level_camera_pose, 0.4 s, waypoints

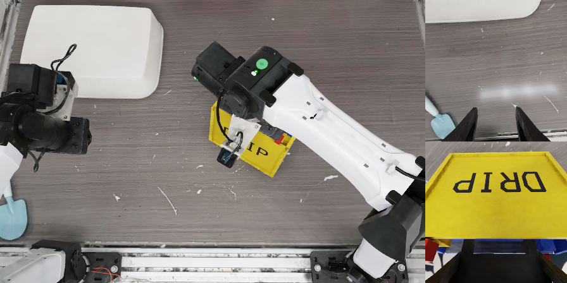R 80 655 293, 20 92 32, -85 0 53, 80. L -287 695 253, 3 97 26, 100 -1 -8, 48. Camera 851, -2 94 33, 100 2 0
R520664323520592532415500553080 L428674313503597526600499492048

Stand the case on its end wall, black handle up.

R520669327523587544414498551039
